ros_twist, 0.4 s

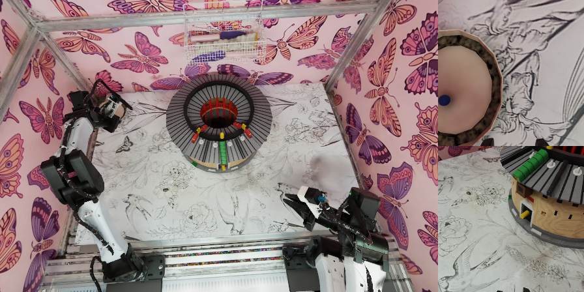R 158 -199 211, 56 75 -36, 81 -59 1, 12. L 574 426 75, 56 -12 -82, -50 -83 -23, 27. Camera 25 7 869, 44 -2 -90, -6 -100 -1

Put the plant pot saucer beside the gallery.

right_twist: {linear: {x: 0.001, y: -0.003, z: -0.001}, angular: {x: 0.00, y: 0.00, z: -0.01}}
right_gripper: {position: 0.011}
left_twist: {linear: {x: 0.016, y: 0.026, z: -0.013}, angular: {x: 0.01, y: 0.01, z: -0.03}}
left_gripper: {position: 0.028}
